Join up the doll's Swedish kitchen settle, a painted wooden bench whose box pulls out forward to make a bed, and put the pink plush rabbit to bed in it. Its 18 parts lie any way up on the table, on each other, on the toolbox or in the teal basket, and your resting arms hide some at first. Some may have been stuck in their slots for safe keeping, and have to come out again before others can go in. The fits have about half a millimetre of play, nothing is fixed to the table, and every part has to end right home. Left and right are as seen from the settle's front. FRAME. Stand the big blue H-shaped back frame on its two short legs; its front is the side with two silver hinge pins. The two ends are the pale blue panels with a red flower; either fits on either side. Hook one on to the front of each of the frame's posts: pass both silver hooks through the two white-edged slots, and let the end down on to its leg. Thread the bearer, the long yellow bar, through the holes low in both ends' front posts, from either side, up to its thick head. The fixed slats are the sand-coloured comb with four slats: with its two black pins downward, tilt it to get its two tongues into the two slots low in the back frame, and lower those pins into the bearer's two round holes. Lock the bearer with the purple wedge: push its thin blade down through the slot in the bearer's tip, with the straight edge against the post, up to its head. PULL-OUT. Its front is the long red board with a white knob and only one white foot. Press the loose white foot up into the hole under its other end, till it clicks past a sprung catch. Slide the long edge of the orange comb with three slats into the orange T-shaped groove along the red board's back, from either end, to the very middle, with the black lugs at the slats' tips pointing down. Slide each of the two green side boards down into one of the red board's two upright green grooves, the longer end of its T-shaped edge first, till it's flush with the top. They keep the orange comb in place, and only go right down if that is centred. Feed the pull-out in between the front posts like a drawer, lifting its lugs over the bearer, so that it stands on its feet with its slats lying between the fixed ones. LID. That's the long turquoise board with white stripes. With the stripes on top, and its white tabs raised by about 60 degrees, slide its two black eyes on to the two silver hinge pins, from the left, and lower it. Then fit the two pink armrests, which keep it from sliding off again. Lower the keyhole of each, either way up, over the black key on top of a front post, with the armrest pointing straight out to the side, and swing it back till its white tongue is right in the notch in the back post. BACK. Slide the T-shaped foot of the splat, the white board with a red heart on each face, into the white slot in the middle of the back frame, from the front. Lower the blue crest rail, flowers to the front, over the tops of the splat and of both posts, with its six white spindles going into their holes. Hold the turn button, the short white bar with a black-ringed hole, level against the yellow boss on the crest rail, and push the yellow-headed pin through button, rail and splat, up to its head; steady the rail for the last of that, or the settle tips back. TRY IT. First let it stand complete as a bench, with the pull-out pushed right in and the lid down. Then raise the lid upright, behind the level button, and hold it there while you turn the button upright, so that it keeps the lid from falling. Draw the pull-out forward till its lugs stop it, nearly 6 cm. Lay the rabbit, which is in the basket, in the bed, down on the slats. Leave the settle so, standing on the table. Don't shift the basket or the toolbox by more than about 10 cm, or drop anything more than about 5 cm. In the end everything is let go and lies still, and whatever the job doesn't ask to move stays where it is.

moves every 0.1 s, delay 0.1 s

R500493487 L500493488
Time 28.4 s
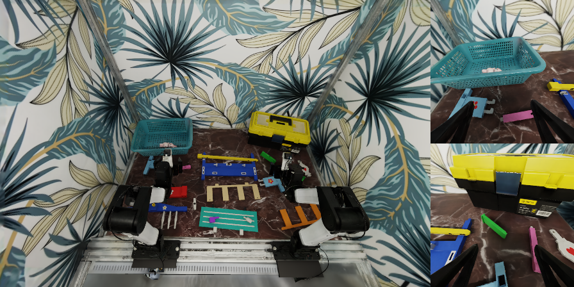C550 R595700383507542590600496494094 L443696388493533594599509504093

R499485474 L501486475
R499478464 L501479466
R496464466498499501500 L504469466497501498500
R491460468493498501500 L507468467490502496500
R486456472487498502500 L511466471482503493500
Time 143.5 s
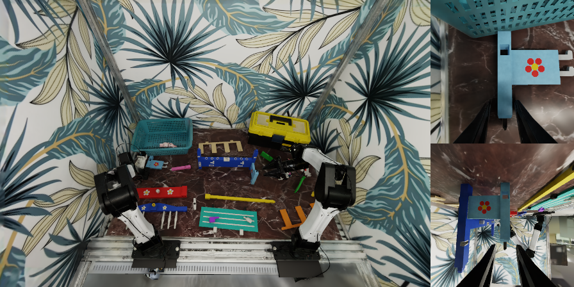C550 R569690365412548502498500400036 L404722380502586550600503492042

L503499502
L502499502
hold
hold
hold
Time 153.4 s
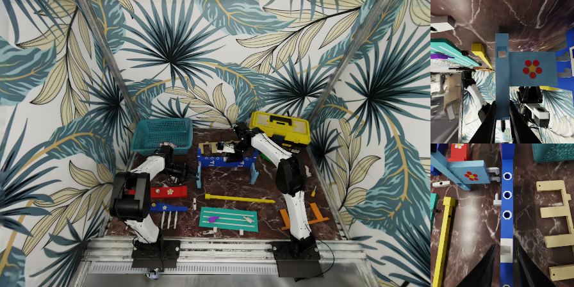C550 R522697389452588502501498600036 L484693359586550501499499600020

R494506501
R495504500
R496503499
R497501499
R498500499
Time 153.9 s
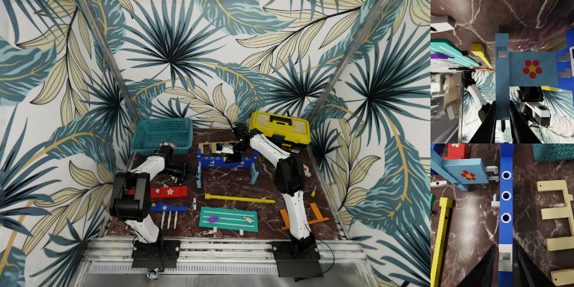C550 R521699390452588502501498600036 L484693359586550501499499600020

R498499499
R498500499
R498499499
hold
hold
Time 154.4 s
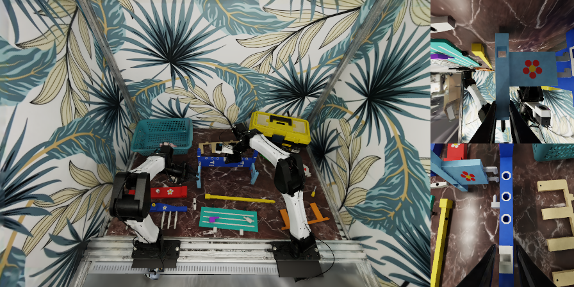C550 R521699389452588502502498600036 L484693359586550501499499600020

hold
R500499501500500500464
R500499501500500500464
R500499500500500500485
R500499501500500500483
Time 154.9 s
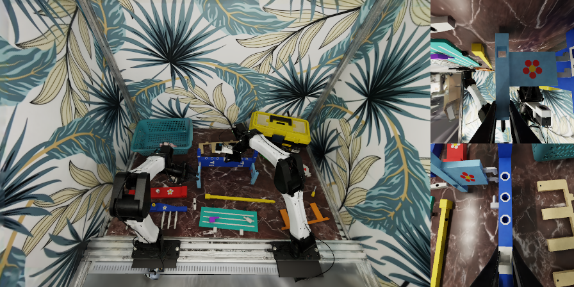C550 R521699389452588503503499600018 L484693359586550501499499600020

R500499501500500500483
R500499501500500500483
hold
R499499502
R500499501
R500499501
hold
L498502500
L496504501
L496505501
L497505501
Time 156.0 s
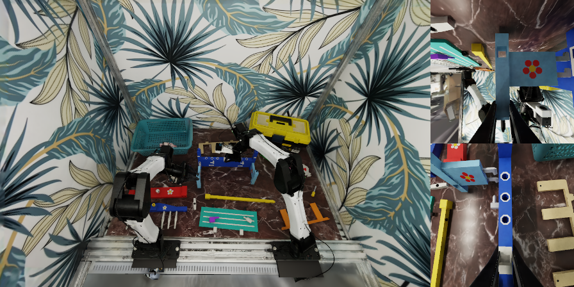C550 R520699390452588502503499600018 L484693359586550501499498600020

L497505500
L498505500
L498505500
L498505500
L499505500
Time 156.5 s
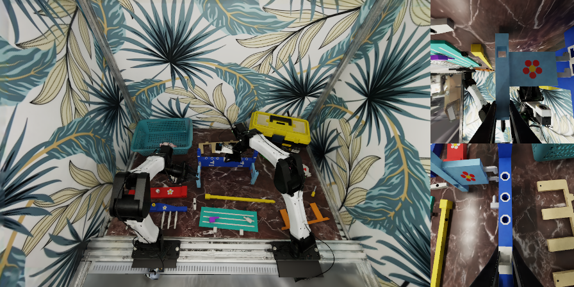C550 R520699390452588502503499600018 L484693359586550502500498600020

L499505500
L500504500
L500503500
hold
hold
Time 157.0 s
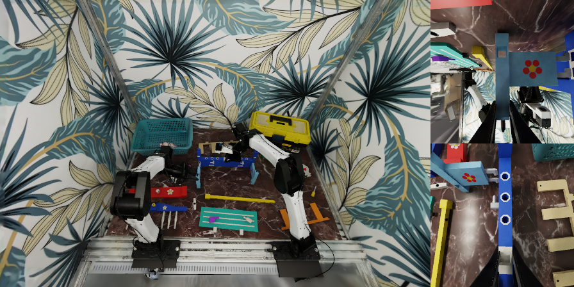C550 R520699390452588502503499600018 L483694359586550501500499600020

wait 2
L500500503
L500500505
L500499506
L500497506
L500496504
L500496503
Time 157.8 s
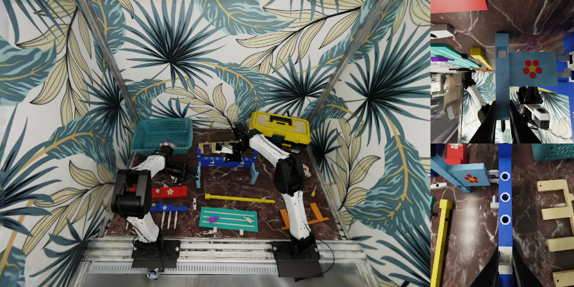C550 R520699390452588502503499600018 L483695360586550500500500600020

L501497502501501499490
L503497502
L503498502
L503498501
L502499502
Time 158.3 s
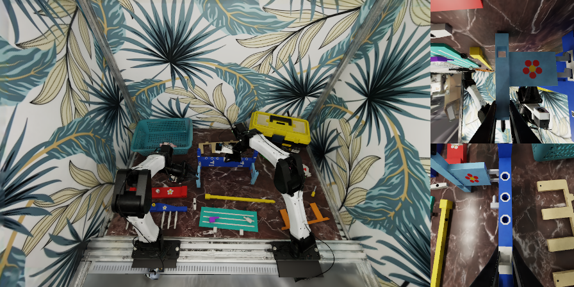C550 R520699390452588502503499600018 L483694360586550500500499600020

L501500502
L500500502
L499499502
L499497502
L499496502
L501495501
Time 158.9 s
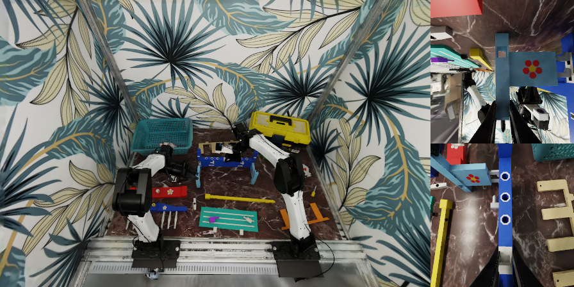C550 R520699390452588502503499600018 L483695361586550500500500600020

L503494501
L505495502
L506495502
L506497502
L505498503
L502499503
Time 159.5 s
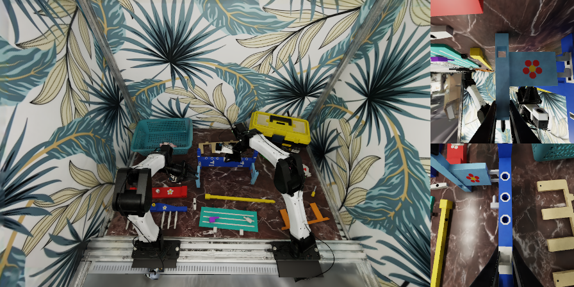C550 R520699390452588502503499600018 L483695361586551500500500600020

L500500504
L500498504
L502497504
L502496504
L502496504
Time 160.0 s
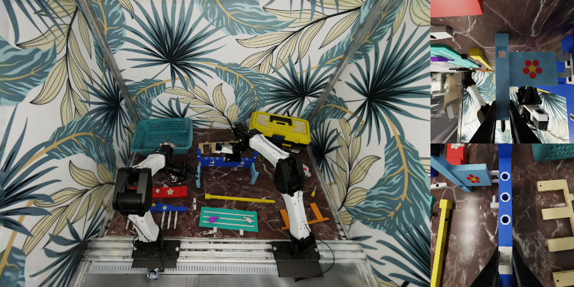C550 R520699390452588502503499600018 L483695361586551499500501600020

L502496504
L502496504
L502496504
L502497504
L501497503
L501498502
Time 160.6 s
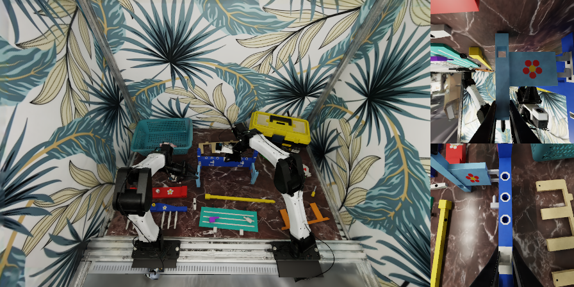C550 R520699390452588503503498600018 L483695361586551500500500600020

L501498502
L501499501
hold
hold
hold
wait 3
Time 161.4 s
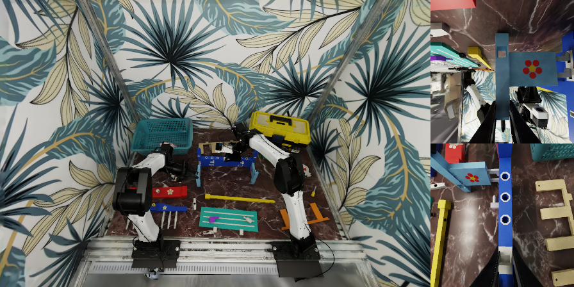C550 R521699390452588503503498600018 L483694362587550500500499600020

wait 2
L500500498
R498500496499498500490 L500499499500500500490
R496501494498497501490 L500497501502500500490
R495502491498497501490 L500496502503500500490
R494503489497496501490 L500494503504500500490
R494504489497496501490 L501494502504501500490
R494504489497496501490 L502493502505501500490
R494504489497496500490 L502492502505501499490
R494505489497496500490 L502492502505501499490
R494505489497496500490 L502491502505501499490
R495505489497496500490 L503490502505501499490
R495506490497496500490 L503489503506501499490
R496506490497497500490 L503489503506501498490
R496507490497497500490 L504488503506502498490
R496507490497497499490 L504487503506502498490
R496507490497497499490 L504487503507502498490
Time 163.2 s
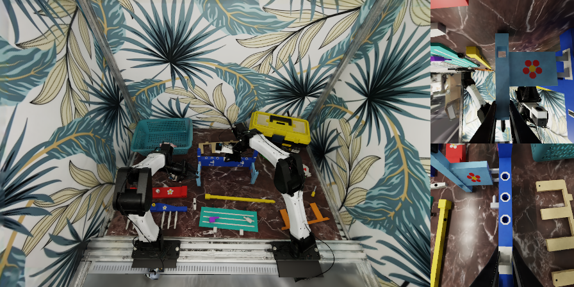C550 R520699390452588503503498600018 L483694362587549500500499600020

R496508491497497499490 L505486503507502497490
R496508491497497499490 L505486504508502497490
R496509491497497499490 L505485504508502497490
R497508491497497499490 L506485504508502497490
R497508491497497499490 L505485504508502497490
R497508491497497499490 L505485504508502497490
R497508491497497499490 L505485504508502497490
R497508491497497499490 L505485504508502497490
R497508491497497499490 L505486504508502497490
R497508492497498499490 L505486504508502497490
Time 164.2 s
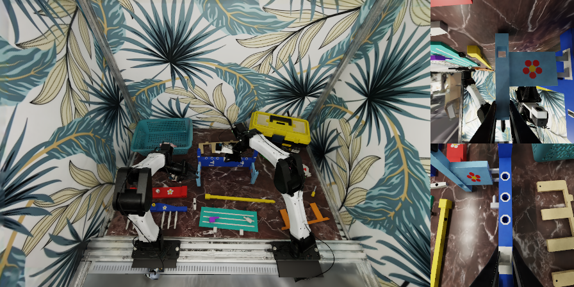C550 R520699390452588503502498600018 L483694362587550500500500600020

R497508492497498499490 L505487505509502497490
R497508493497499499490 L505488506509502497490
R497508494497499499490 L504488507509502496490
R497508494497499499490 L504489507509502496490
R497509494497500499490 L504489507509502496490
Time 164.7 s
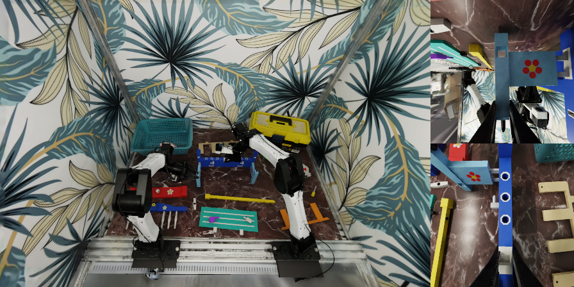C550 R520699389452587502500498600018 L484693361586551500500500600020

R498509494497500499490 L503490507508502496490
R498509494497500499490 L503491507508502496490
R498509494497500498490 L504491507508502496490
R499507496 L503491509508502496490
R500506498498501499490 L503492510508502496490
R501504501499502499490 L502493512507502497490
R502502503 L502493513507501497490
R504501505500503500490 L501494515507501497490
R505500506500504499490 L501495515506501497490
R504501505499504499490 L501497517505501498490
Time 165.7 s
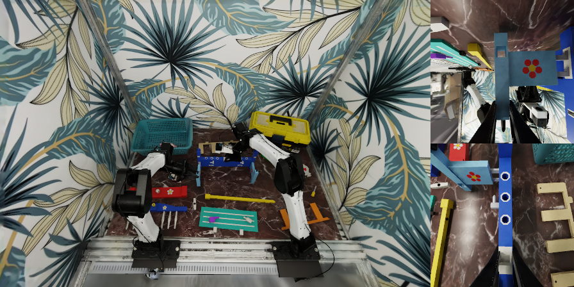C550 R520699390451587502501498600018 L484692362586551500500499600020

R504502503499504498490 L501499518504501498490
R504502503499504498490 L500502520503501498490
R505504501499503497490 L500504520502501498490
R504504499499502497490 L500506519
R504504498498501497490 L499508519501501499490
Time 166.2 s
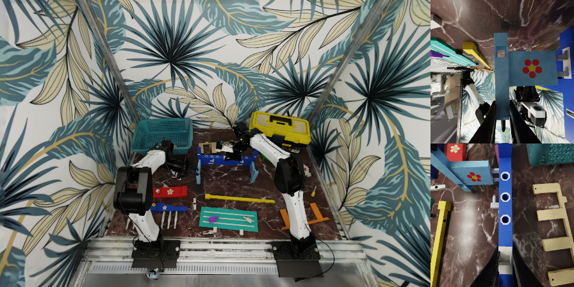C550 R520698391450586504503497600018 L484691365586551500501499600020

R504504498498501497490 L499507515
R504504499498502497490 L499507511
R505504499499502497490 L499507506
R505504499499502497490 L499507505
R505505499499502497490 L499507505
R504504499499502497490 L499507505
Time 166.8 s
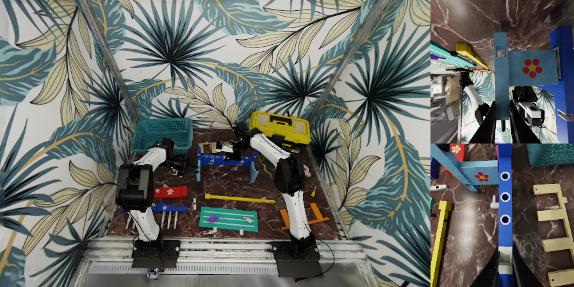C550 R520698391449586504502497600018 L484691368586551500501497600020

R504504499499502497490 L499507504
R504504499499502497490 L499506502
R504504499499502497490 L499506502
R504504499499502498490 L499505501
R503503499 L499504501
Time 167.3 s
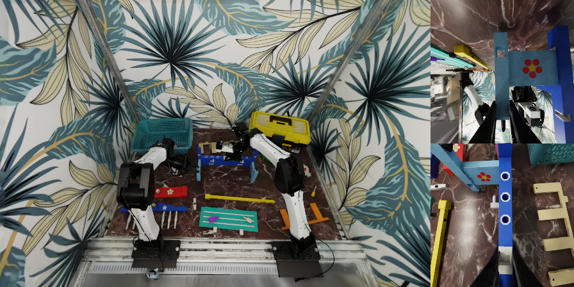C550 R521698391450587504503497600018 L484692369586551500502496600020

R502502499 L499502501
R502502499 L498502500
R502502499 L498501499
R501501499
R501501499
R502501499 L501502498
R502501499 L502504498499500500490
R501501499 L502505498
R502501499 L501506498500501500490
R502501499 L501508498
R501501499 L501509498
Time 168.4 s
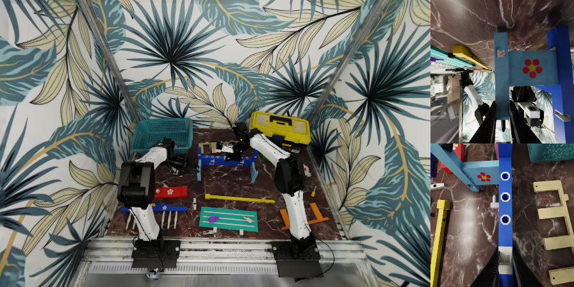C550 R521699391451587504504497600018 L484693369587550500502497600020

L501508498
L500507497
L500507497
L500507497
L500507497
L500506497
L500506497
L500505497
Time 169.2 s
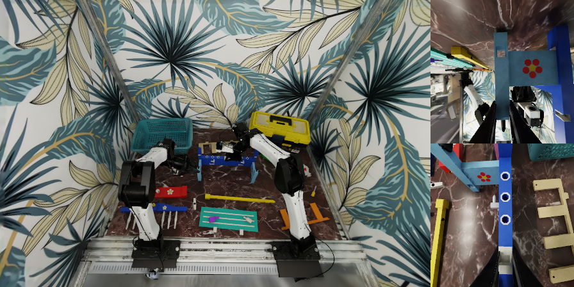C550 R521699391452588505504497600018 L484694370587549500503496600020

L500505497
L500504497
L500503497
L500503497
L500504498
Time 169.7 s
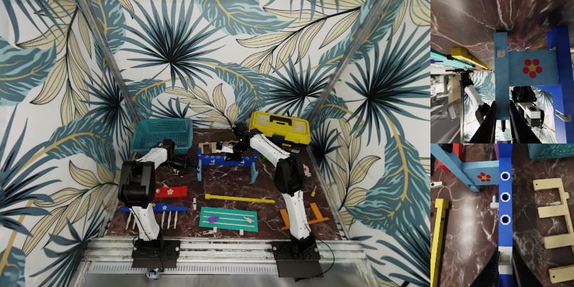C550 R521699391453588505504497600018 L484694369587549500503495600020

L500506498
L500507498
L500508498
L500509498
L500511498
L500512499
L500512499498500503490
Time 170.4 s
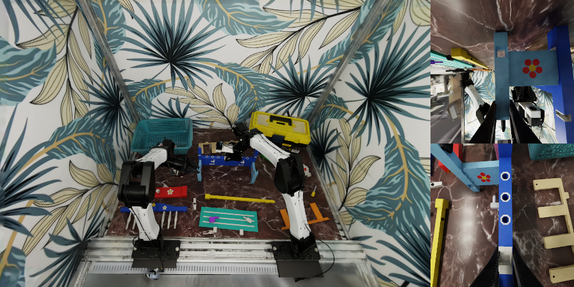C550 R521699391453588505504497600018 L484694369588548500503495600020

L501512499498500503490
L500512499498500503490
L500512499498500503490
L500512499498500503490
R499499498 L500512499498500503490
